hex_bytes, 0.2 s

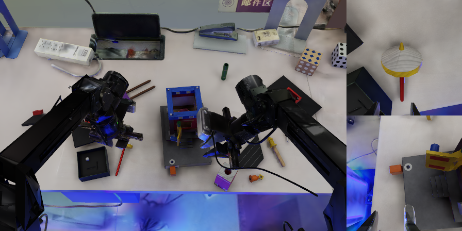R 74 743 312, -67 73 -14, -2 17 98, 24. L -164 787 346, 4 100 -5, 96 -5 -27, 31. Camera 862, -1 88 48, 100 1 0

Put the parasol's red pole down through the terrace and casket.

800800800800800800BCE7FF7FC802800800800A2E
